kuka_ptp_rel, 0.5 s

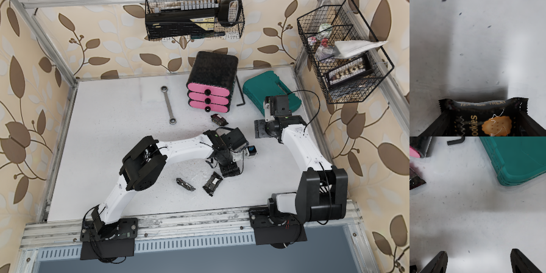R joints 0 72 50 -39 1 0, 305 -305 130, 49 0 -87, 0 -100 0, 64. L joints -64 131 101 -43 7 16, 202 -163 29, 2 -33 -94, -99 -14 3, 65. Camera -193 -37 969, 50 -3 -87, -8 -100 -1

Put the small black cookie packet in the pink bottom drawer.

R: GRIP(64.6)
L: PTP_REL {A1 -0.05, A2 -0.39, A3 -0.42, A4 0.28, A5 -0.16, A6 -0.18}
L: GRIP(80.6)
